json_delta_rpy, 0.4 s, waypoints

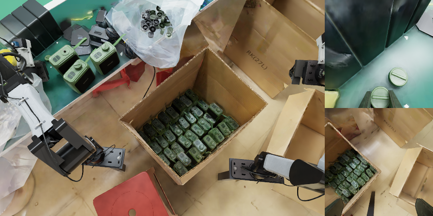R 269 -364 880, 49 -4 -87, -1 -100 4, 92. L 283 528 774, 76 14 -63, 20 -98 2, 23. Camera -99 47 1487, 34 3 -94, 9 -100 0

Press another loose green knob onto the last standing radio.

{"right": {"position": {"x": -2.3, "y": 3.3, "z": -3.9}, "rotation": {"roll": 0.8, "pitch": 1.1, "yaw": 1.0}}, "left": {"position": {"x": -4.2, "y": -1.9, "z": 31.0}, "rotation": {"roll": -0.4, "pitch": 0.6, "yaw": 0.0}, "grip": 0.00}}
